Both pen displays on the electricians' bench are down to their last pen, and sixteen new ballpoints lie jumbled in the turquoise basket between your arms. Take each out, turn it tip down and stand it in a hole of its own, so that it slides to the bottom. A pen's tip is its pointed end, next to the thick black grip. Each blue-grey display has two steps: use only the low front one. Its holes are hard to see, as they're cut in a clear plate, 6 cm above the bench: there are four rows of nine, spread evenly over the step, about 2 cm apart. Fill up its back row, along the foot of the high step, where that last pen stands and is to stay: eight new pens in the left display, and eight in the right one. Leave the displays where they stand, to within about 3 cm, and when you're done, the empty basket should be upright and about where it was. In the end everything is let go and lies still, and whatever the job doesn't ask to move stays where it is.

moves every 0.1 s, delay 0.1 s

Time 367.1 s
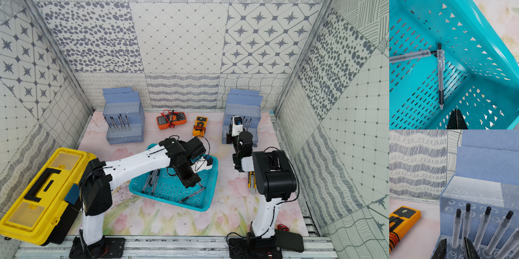C551 R546689410491515598599493510018 L497696332529595487547474415000

R501497497 L500503500
R501496497 L500503500
R501495497 L500503500
R501494497 L500503500
R500495498 L500503500
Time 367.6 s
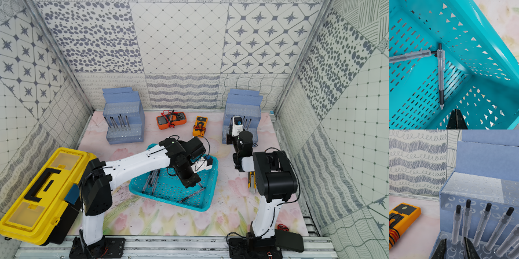C551 R546689409491517598599494510018 L496696332529595487547474415000

R500498499 L500503500
L500503500
L500503500
L500503500
L500503500
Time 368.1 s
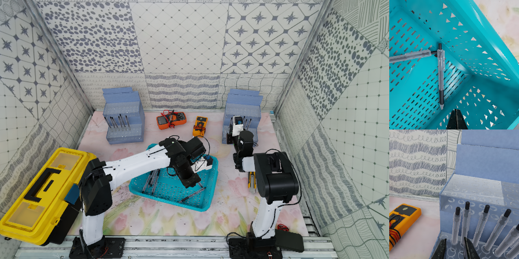C551 R547689409491517598599494510018 L496696332529595487547474415000

L500503500
L500502500
hold
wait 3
L500500501501503500533
L500500501502506500533
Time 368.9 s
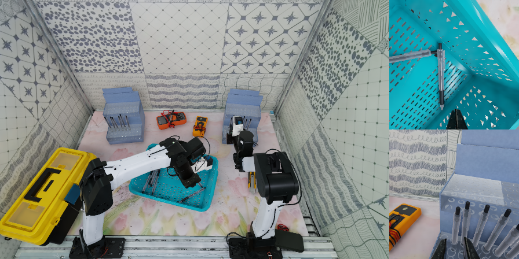C551 R547689409491517598599494510018 L496696332529595487547474415012

L500500503505513500521
L500499505508519500500
L500497509511524500500
L499496511512527500500
L499496514512528501500
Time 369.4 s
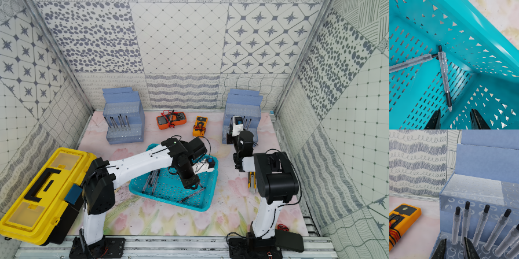C551 R547689409491517598599494510018 L497697334526596489529481406032

L498497516512529501500
L497498518512529501500
L496498519512529501500
L495497521512529501500
L496497521512529501500
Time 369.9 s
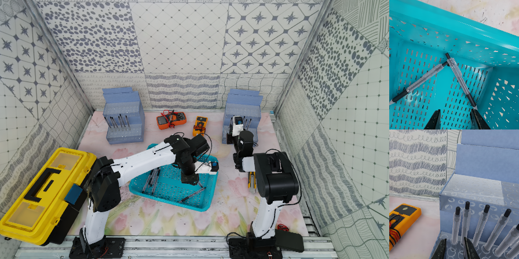C551 R547689409491517598599494510018 L498697340524597494496495400032

L496497521512529501500
L496497520512529502500
L497497520512529502500
L497497520512529502500
L496498515508521501500
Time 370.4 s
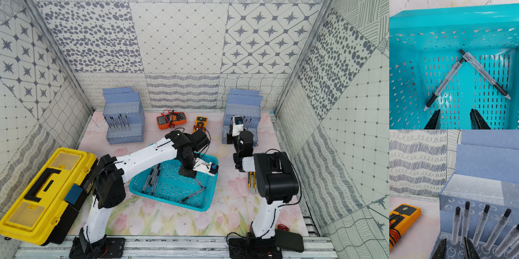C551 R547689409491517598599494510018 L498697347522598500464508407032

L496498514508520501500
L497497513508519501500
L499497512507519501500
L499497512508520501500
L499497512508521501500
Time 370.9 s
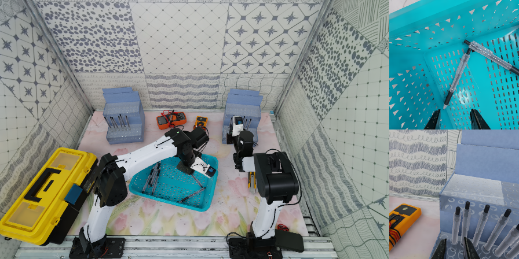C551 R547689409491517598599494510018 L498697351521598503444515419032

L498497511508518500500
L499497511508520500500
L500497511510522500500
L499497508509520500500
L499497506507517500500
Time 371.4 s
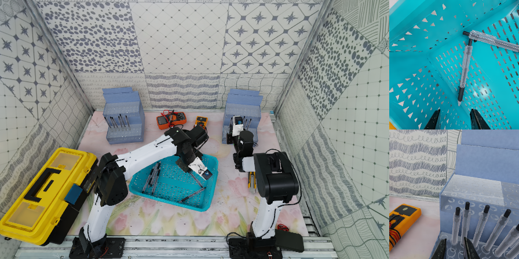C551 R547688409491517598599494510018 L498697354521597507426521436032

L498497504504511500500
L498495503503506499500
L498495503502503499500
L497496502
L497495502
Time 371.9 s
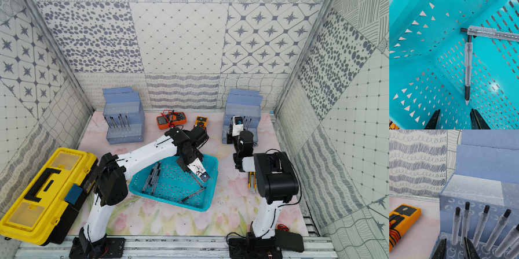C551 R547688409491517598599494510018 L498698355522597508421522443032

L497495501
L498494501
L499494500
L500494499
L500493500
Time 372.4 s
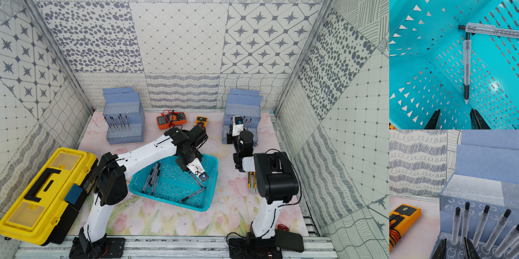C551 R547688409491517598599494510018 L497698355521597508420522444032

L500495500
hold
hold
hold
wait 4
L501504498499500500489
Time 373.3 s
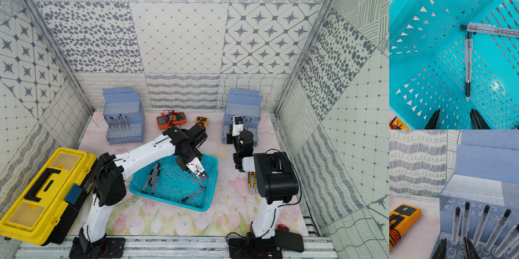C551 R547688409491517598599494510018 L497696355522597509421524444032

L501507497498499499489
L501521495497499498494
L502533495496498497500
L504535496497497495500
L508531500499497494500
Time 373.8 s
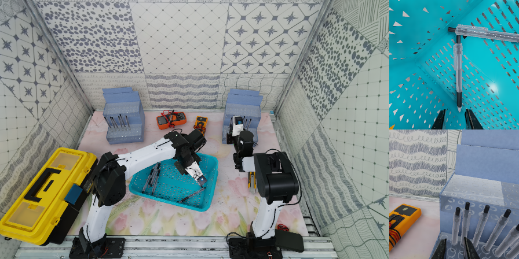C551 R547688409491517598599494510018 L495707352520598505420519443022

L511526503500498494500
L512515504501499494500
L510509504500499495500
L507513501499499497500
L505518500
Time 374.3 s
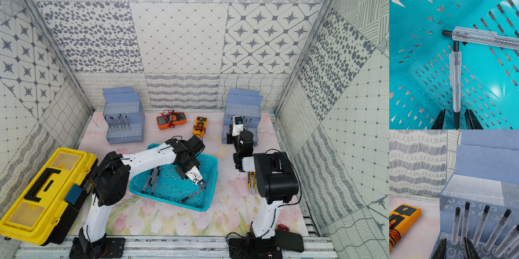C551 R547688409491517598599494510018 L497712353524597507422524442022

L504518498
L504515498
L504512499
L503512498
L502513497497499500500
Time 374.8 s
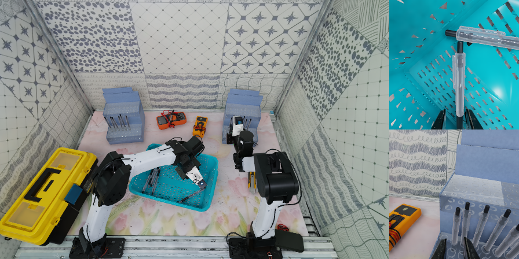C551 R547688409491517598599494510018 L497714354526596508422525443022

L501513497497499501500
L502519498497499501500
L503522499
L503519500
L503513501
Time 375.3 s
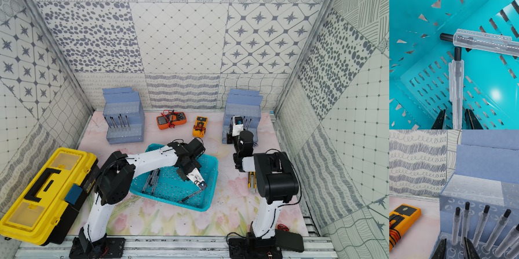C551 R547688409491517598599494510018 L498720353524597505422523441022

L503506502
L502503502
L501504502500500500478
L501504502500500500478
L501503502501500500491
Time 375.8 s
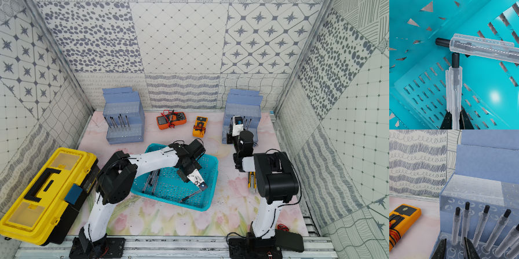C551 R547688409491517598599494510018 L498721353525597504422523441009

L501503502501500500491
L501503502501500500491
L500502502
L500501502
L500489502
L500477502
L500458502
L500442501
L497435499
L493434495
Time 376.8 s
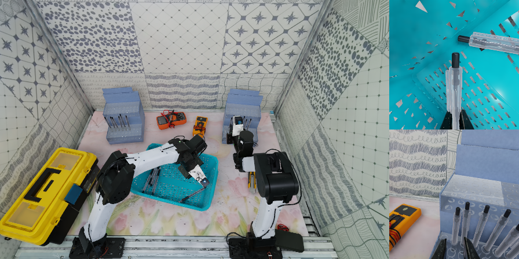C551 R547688409491517598599494510018 L501710356527596506423526442009

L491447493
L489461491
L488475490499500503492
L490479491
L494478494
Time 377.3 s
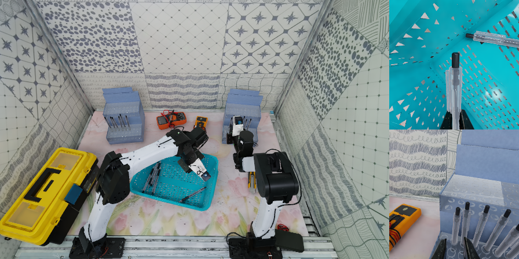C551 R547688409491517598599494510018 L500702355525597504422523441009

L495478496
L496477497
L496477498
L497478499
L498481499
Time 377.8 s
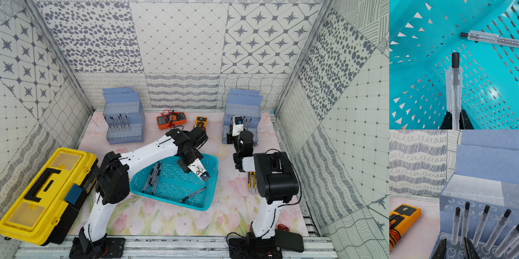C551 R547688409491517598599494510018 L499700355524597504422522441009

L499488499
L500497499
L501503499
L501504499
L502504499
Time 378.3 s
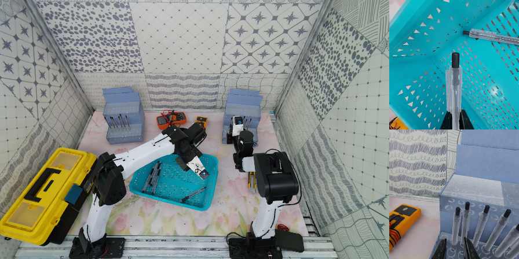C551 R547688409491517598599494510018 L499696354526596506423524441009

L502504499
L501504499
L501504499
L500504499
L500504499
L500504499
L500504499
L500504499
L500504500
L499504500
L499503500
L499503500
L499498500500498498492
L498493501500496496492
R500500499 L496478504502490490492
R499500499499500500500 L495457508504486484492
L498453508505488484492
R496498497496500500515 L496443513507487480492
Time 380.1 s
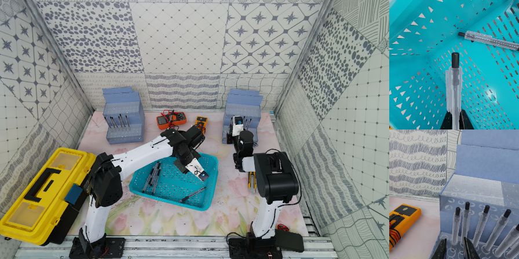C551 R547688409491517598599494510018 L496693354529595508430527434009

R494497495493500501515 L493446515506486480492
R495496495493501501508 L492457512504488483492
R489494492490501502500 L488456517505486481492
R485494490487501503500 L485457519506484478492
R479493485484502504500 L477462523507482476492
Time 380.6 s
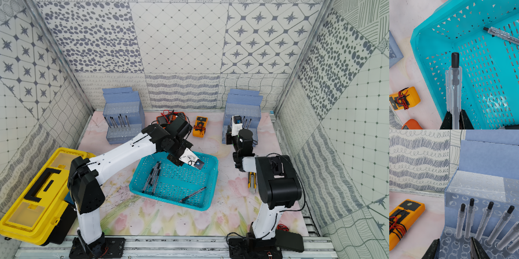C551 R543688406490526596599495512032 L491682358542589518447540425009

R476492481483502504500 L475462528508481474492
R472497475482503504500 L476467531510482473492
R471502472481504503500 L477470532511482472492
R482506479484504502500 L488473525510488478492
R483505478485505502500 L489470526510489478492
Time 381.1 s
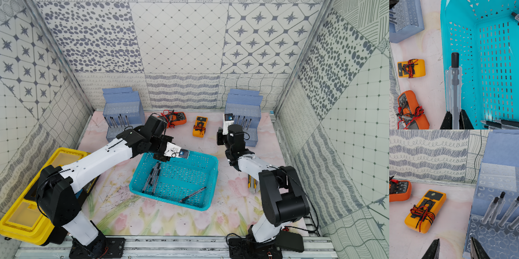C551 R529683398486541590599502514032 L477680367553578534478552417009

R480504476485505502500 L488468528512488477492
R484501480488505501500 L488472521510490480492
R477497478488504502500 L482470525511488479492
R478498476487505502500 L482467527512487477492
R484499479489505501500 L484469523511489480492
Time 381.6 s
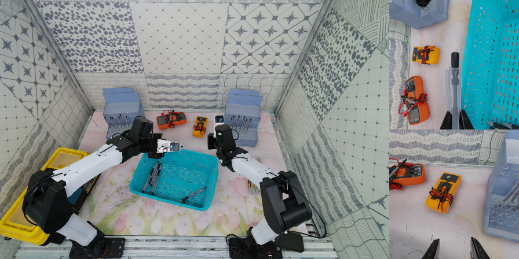C551 R520685390487554583599506512032 L470680374559566546501557418009

R480498476488505501500 L482468525512488480492
R479499474487505502500 L481466526513487478492
R485498479489505501500 L483468522512490481492
R481499477488505501500 L479467524513488480492
R480501474486505501500 L478464526514487479492
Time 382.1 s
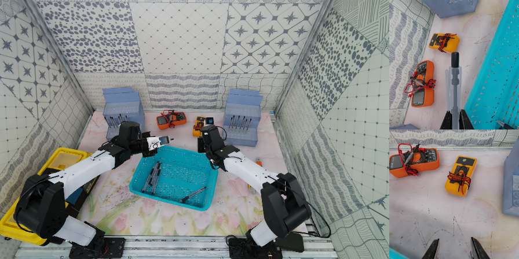C551 R508684382485564575599510511032 L461680381560554559524558422009

R484500479489505500500 L481466521513489482492
R480505476487505500500 L478465524514488481492
R480511474485505499500 L477463525515487480492
R484511478486505498500 L479466521514489483492
R481510476486504499500 L476467523514487482492
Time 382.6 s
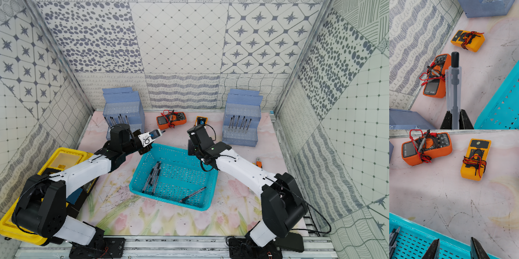C551 R497682373482572567598516509032 L452679388556541572547555432009

R480510474485505498500 L474468525514486481492
R484509478487505498500 L476473522512488484492
R480508475486504498500 L473477524511486484492
R481509473485505498500 L470476525512485483492
R484509477487504498500 L474477521511486485492
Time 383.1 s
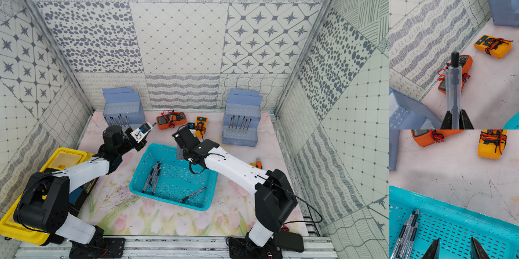C551 R487682366482580557598519504032 L444676395550527582566549443009

R480510473486503498500 L470477523512485484492
R479511470484503498500 L468475523513484483492
R482509475486503498500 L470476521512486485492
R480509472485503498500 L468477520511484484492
R479510470484503498500 L467475521512483483492
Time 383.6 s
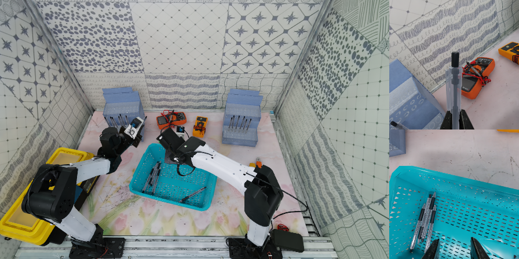C551 R476682358480586546598522501032 L434676402539517591582539457009

R482509475487503498500 L471476517512485486492
R480511471485502498500 L469478518512484485492
R480513469484503497500 L467475519513482483492
R484511476486502497500 L472475515512485486492
R484516473485502497500 L471477515513483484492
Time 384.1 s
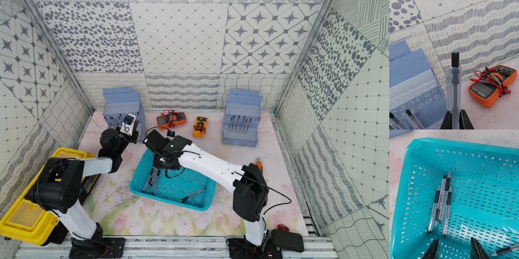C551 R463682349477591534597526498032 L426678408525509596593525473009

R485520473484502497500 L472475515514482483492
R489517478487502497500 L476475514514484486492
R489520477486501497500 L479478513513486488492
R491520479487501497500 L481476511514487489492
R491519482487502497500 L482478511513489490492
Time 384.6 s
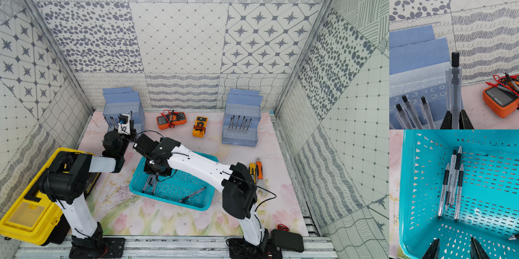C551 R457687343475594522596527493032 L419681412509503600599513490009

R495516485490501497500 L487478508512492492492
R498515487490501497500 L490479508511494495492
R499514488491501497500 L491479509511496497492
R498515489490501497500 L492481509510497498492
R499517490491501496500 L492483509510497498492
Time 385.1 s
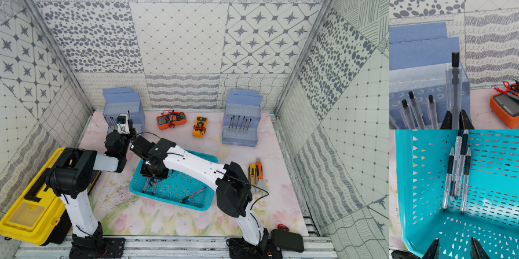C551 R453690340473595513595528490032 L417683414504501600600508496009

R500515490491500496500 L493482508509497498492
R501514491492500496500 L493482508510497498492
R501513492492501497500 L493482508509497499492
R503513493492501496500 L493481508509498499492
R504512494493501496500 L493480507509498499492
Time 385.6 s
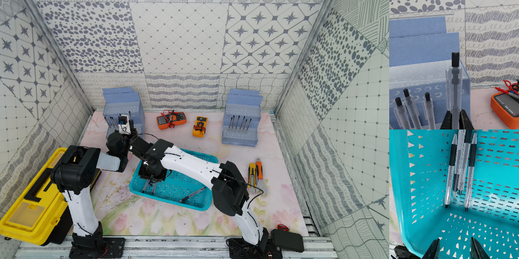C551 R451693338472596507595529488032 L418686416504501600600507496009

R504510495495501496500 L492478506509498499492
R505509495496501495500 L492477505509497499492
R506508496497501495500 L492478504509497499492
R506508497497500495500 L492478504509497499492
R506508497497500496500 L492478504509498499492
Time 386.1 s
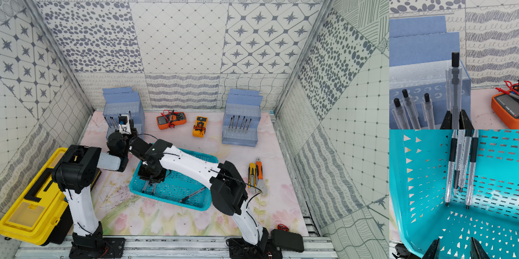C551 R451694337473596504595528487032 L417685417504499600600507496009

R505505497498500497500 L493481503507498499492
R503502498 L495487501505498500492
L498493500
L500497500
hold
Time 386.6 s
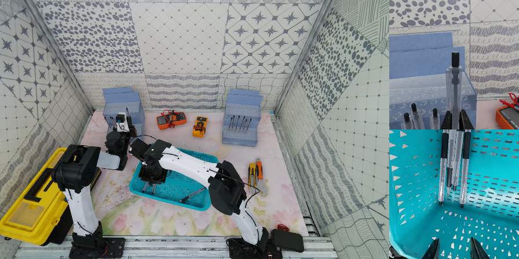C551 R452695336475597502596525487032 L415680418502492600600506499009

hold
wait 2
R498504501498499499492 L500500505
R498508501495497498492 L499500510
R497522500490494496495 L498501516
R499535499487492493500 L497507520496500501492
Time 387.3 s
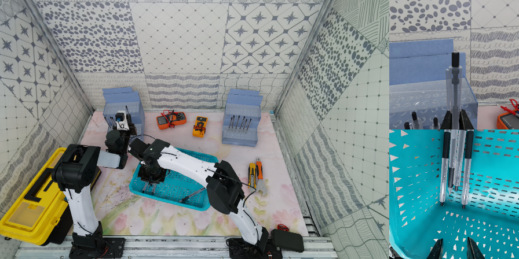C551 R450697337476597499596524487025 L416676420501489599600505499009

R501540497485491492500 L495512520494500501492
R502540494487491493500 L496518517494500502492
R503535493489492495500 L498523514494500502492
R503525494493494497500 L497527509494501502492
R502519496496496499500 L495526504495501501492
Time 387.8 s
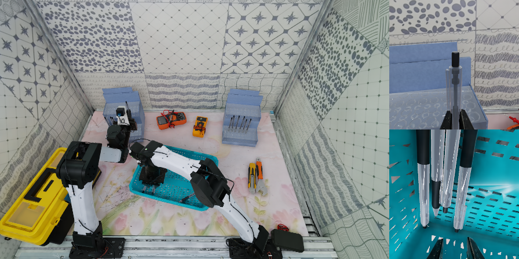C551 R450714337486597483599513491025 L414679427500491600600506501009

R501511498498497500500 L493518501496501501492
R501507499 L494511500498501501492
R502506499 L498507499
R503506499 L500507499498502501492
R503506499 L501507499498503501492
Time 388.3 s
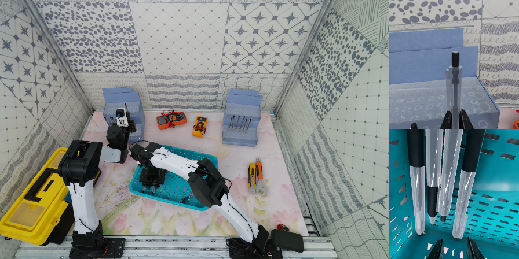C551 R450715337485597482599513493025 L412682427498492600600506502009

R503506499 L501507499498503501492
R502511499 L501508499
R500516499 L502508499
R499517499 L502512499
R498514500 L501517499
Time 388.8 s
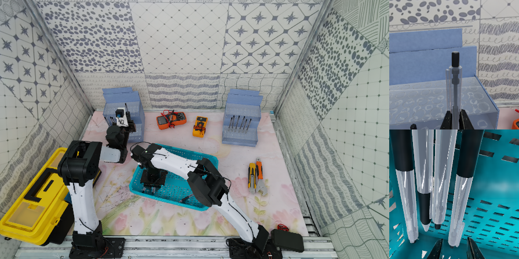C551 R451719336487597481599512493025 L412682427500493600600506500009

R497507500 L500523499
R497505500 L500526499
R497504500500500501475 L500525499
R497504501500500501475 L500523498
R498503500500500501491 L500515498502499500514
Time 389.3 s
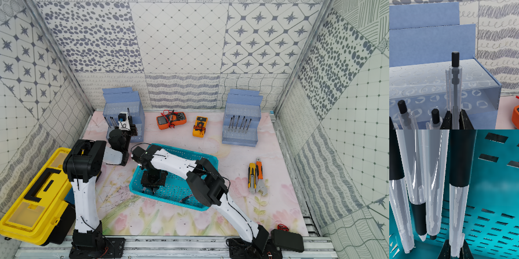C551 R450720336486597480599513493009 L412693427501496600600507499009

R498501500500500501492 L499507498502499500509
R498489500501499501492 L499500498502499500507
R498477500 L499497499
R498462500 L499499497
R497450501 L499500495
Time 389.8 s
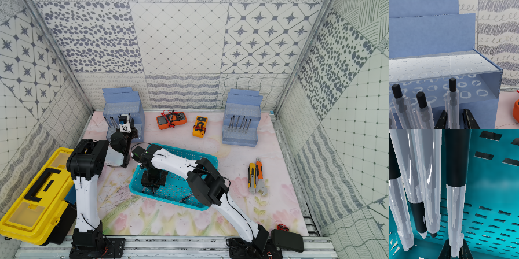C551 R450717336486597480599513493009 L412695427501495600600507499018

R499451500502500502492 L499501494
R505456496500500500492 L499499485499499500500
R510461493499500499492 L499496480498499500500
R508459494500500500492 L500491477497499500500
R506469494 L500475480498499500500
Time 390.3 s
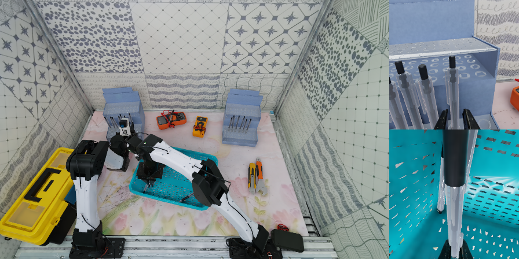C551 R448702338481597483598518494009 L412700422501500600600507499018

R506477494 L499469484497499500500
R506485494 L499473486495499500500
R505488495 L500484488493499500500
R503489496 L500494489491499500500
R502488497501500501492 L501499490491499500500
